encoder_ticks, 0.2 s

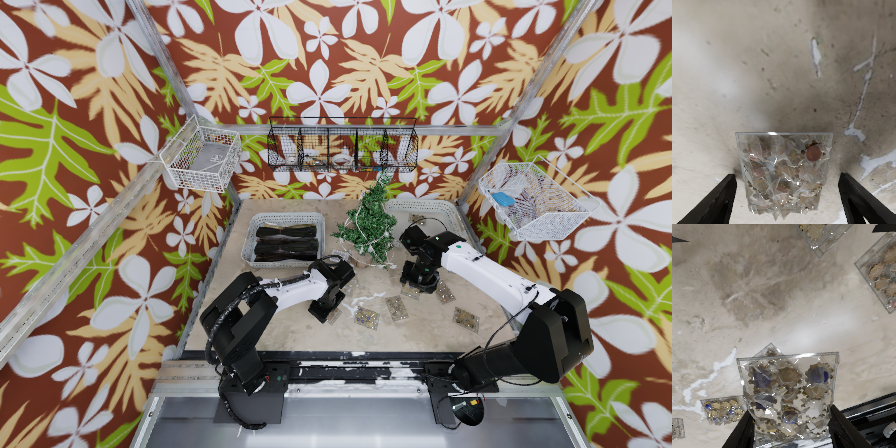R joints 25 89 69 -69 0 50, 241 -189 114, -1 0 -100, -41 -91 1, 52. L joints -46 100 57 -45 0 -98, 201 93 18, 1 -1 -100, 77 -64 2, 70. Camera -47 67 800, 63 0 -78, 0 -100 0
2331,3064,2829,1258,2051,2616,52,1526,3187,2693,1533,2048,929,70

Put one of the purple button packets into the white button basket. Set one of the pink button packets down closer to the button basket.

2259,3127,2899,1252,2052,2497,35,1536,3178,2699,1507,2045,942,70
